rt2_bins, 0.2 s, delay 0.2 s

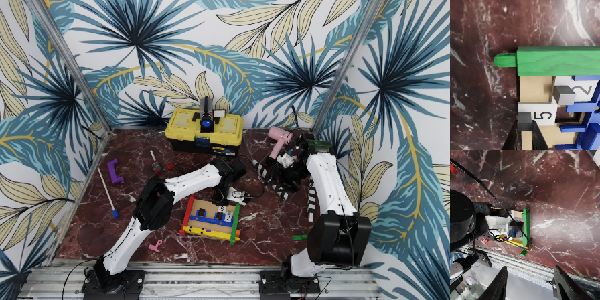R 273 -245 204, 4 49 -87, -16 -86 -49, 47. L 290 -65 31, -2 -1 -100, -98 18 2, 13. Camera -109 -63 898, 62 -1 -79, 0 -100 2

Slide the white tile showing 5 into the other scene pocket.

0 128 128 128 128 128 128 120 128 128 128 128 128 128 254
